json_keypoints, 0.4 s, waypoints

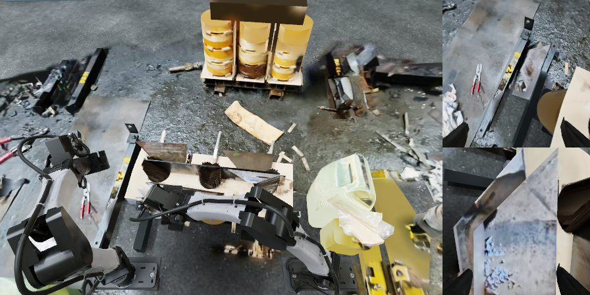R 232 194 34, 45 36 -82, 88 -4 47, 84. L 344 465 135, 60 20 -77, 31 -95 0, 91. Camera -100 -19 889, 56 3 -83, 1 -100 -3
{"right": {"points": [178.6, 150.0, 132.1, 186.4, 195.7, 9.9, 278.0, 191.5, 58.1]}, "left": {"points": [271.3, 441.2, 227.6, 361.1, 411.7, 135.0, 326.7, 517.6, 134.8]}}

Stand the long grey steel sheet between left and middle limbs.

{"right": {"points": [173.3, 153.2, 156.0, 210.3, 204.2, 43.7, 282.2, 197.2, 103.1]}, "left": {"points": [271.1, 441.5, 227.4, 361.0, 411.6, 134.9, 326.5, 518.0, 134.6]}}
